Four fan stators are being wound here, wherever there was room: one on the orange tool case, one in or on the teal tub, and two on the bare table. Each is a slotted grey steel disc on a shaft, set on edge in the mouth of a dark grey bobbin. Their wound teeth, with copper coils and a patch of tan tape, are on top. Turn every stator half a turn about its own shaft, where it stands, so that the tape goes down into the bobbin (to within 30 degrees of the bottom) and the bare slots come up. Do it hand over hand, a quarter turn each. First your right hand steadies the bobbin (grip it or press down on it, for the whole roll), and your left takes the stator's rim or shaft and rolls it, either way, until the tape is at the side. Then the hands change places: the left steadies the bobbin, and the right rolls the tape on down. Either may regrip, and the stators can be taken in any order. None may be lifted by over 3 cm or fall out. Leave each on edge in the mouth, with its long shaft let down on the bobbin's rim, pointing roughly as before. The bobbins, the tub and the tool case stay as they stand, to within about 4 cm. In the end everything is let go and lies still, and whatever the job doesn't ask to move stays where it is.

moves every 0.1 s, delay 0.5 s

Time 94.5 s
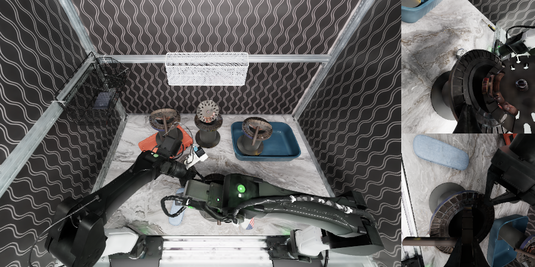C552 R507643298486590542499458591012 L504658316581557490528445421001

R502497504 L490523495495498509500
R502496503 L490523495495498509500
R502496503503500500540 L493515496496499506500
R502496503503500500540 L495508497497499504500
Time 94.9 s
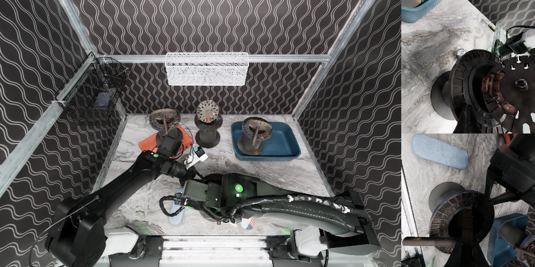C552 R507643298488590542500458591012 L504658316581557490528445421001

R502495499500500500529 L498500498499500501500
R502497490495499500500 L500493499500501499500
R501490483493499502500 L496487499501501499500
R501482479493499504500 L493481499
R502477477494500509508 L485472503504502499540
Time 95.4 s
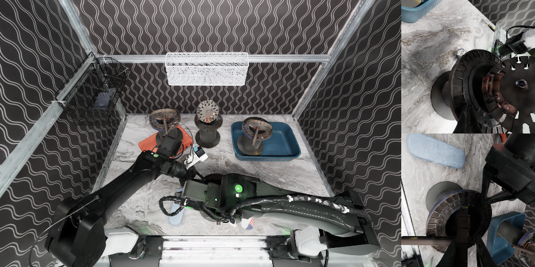C552 R508641301489587548501452588050 L504658316581557490528445421001

R503476476493501512508 L479463508507501498540
R510487478494501507500 L477462506506501497540
R514495480494499501500 L480466498502503496520
R511505483494498495500 L489473493500504495510
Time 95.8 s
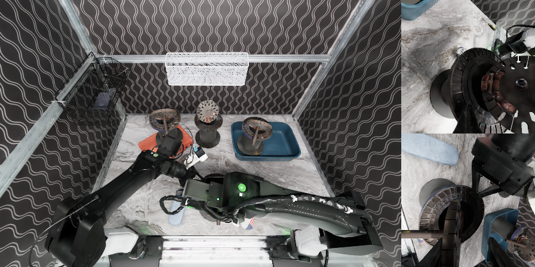C552 R509637300489587548501452587052 L503658315580559488530444423001

R508510485494497493500 L495476493501504494500
R503511486493497495500 L501482494501504493500
R499512487493498497500 L502483497502503493500
R496512488492498498500 L504483499503503493500
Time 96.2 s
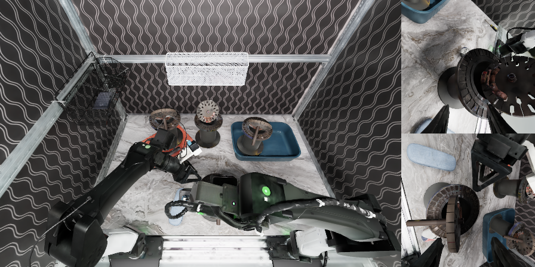C552 R512628296481584550506450586059 L496650318579561491533446422059

R495512488492498498500 L504482501503502493500
R495511487492498499500 L505482502504502493500
R494512487492498499500 L505483502504502493500
R494512488492498499500 L504486501503502494500
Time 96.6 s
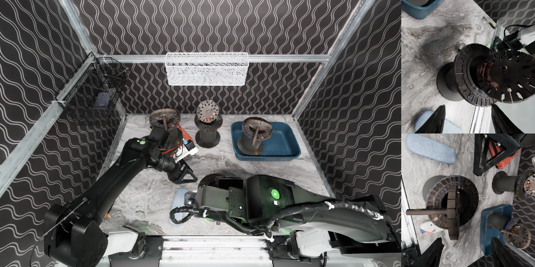C552 R515627295485585551503449586059 L494649316578561489532445423060

R495511490493499499500 L503490501502501495500
R496509492495499499500 L501493500502501497500
R498506495496500499500 L501496500
R499503497 L500498500
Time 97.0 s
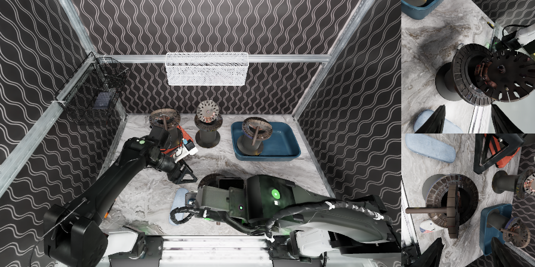C552 R516627295485585551502449586059 L494647316579560488530445422060

hold
hold
R501499501
R501498502
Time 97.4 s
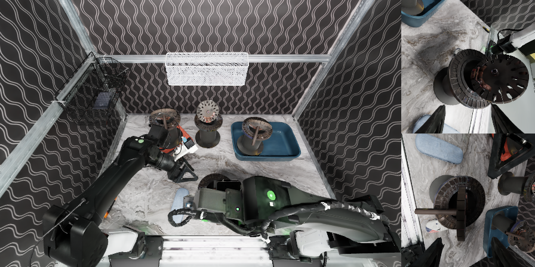C552 R514630292485588546501454589059 L495644316582557488527445421060

R501499502
R501498502
R500499501
hold
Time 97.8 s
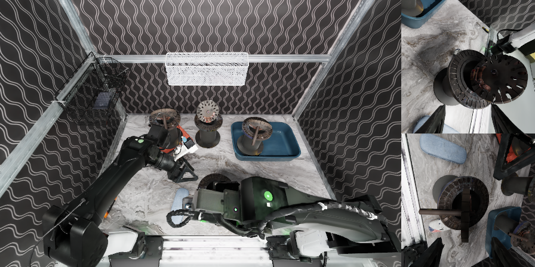C552 R514631292486589544501455589059 L495644316582557488527445421060

hold
hold
hold
hold
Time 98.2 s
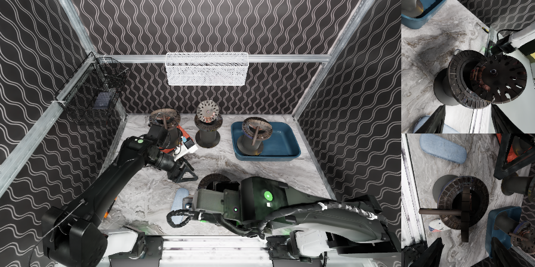C552 R514631292486589544501455589059 L495644316582556488527445421060

hold
hold
hold
hold
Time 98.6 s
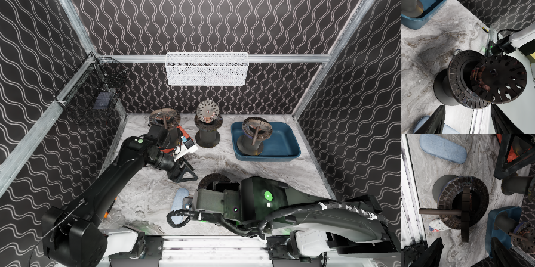C552 R514631292486589544501455589059 L495644316582556489527445421060

hold
hold
hold
hold
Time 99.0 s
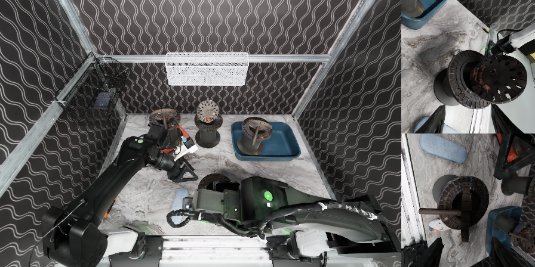C552 R514631292486589544501455589059 L495644316582556489527445421060

done
